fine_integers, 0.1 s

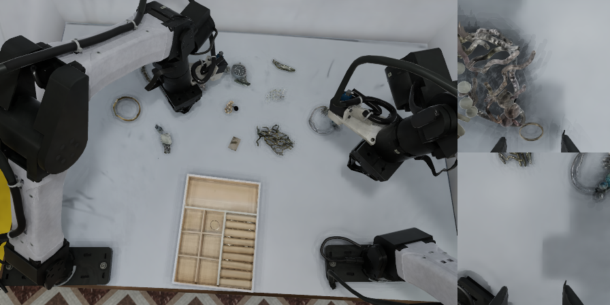R 181 -255 135, 11 12 -99, 71 -71 -1, 40. L 348 88 21, -2 1 -100, -84 -54 1, 39. Camera -1 2 702, 32 -3 -95, -1 -100 3
18129,-25495,13534,-28291,-11722,-2305,3964,34850,8797,2113,-27508,15100,379,3916

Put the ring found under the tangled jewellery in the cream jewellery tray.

18144,-25512,13532,-28308,-11714,-2291,4026,34845,9012,2182,-28955,12162,391,3944
